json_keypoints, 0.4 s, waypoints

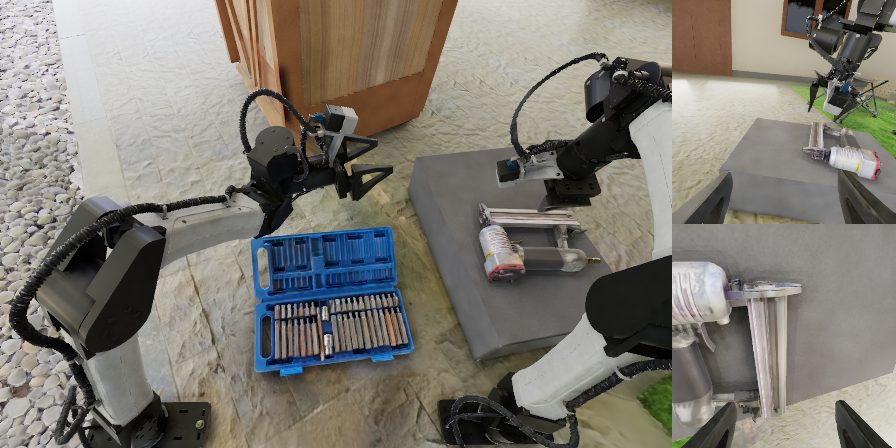R 361 -396 248, 21 -5 -98, 98 0 21, 69. L 398 -88 291, 25 -96 11, -96 -24 12, 75. Camera -6 7 684, 55 -4 -84, -1 -100 4
{"right": {"points": [336.1, -390.5, 365.4, 317.4, -396.0, 238.9, 404.6, -395.8, 257.3]}, "left": {"points": [368.3, 27.8, 278.0, 352.4, -98.9, 296.3, 443.7, -76.6, 284.9]}}

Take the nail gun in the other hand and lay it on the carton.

{"done": true}
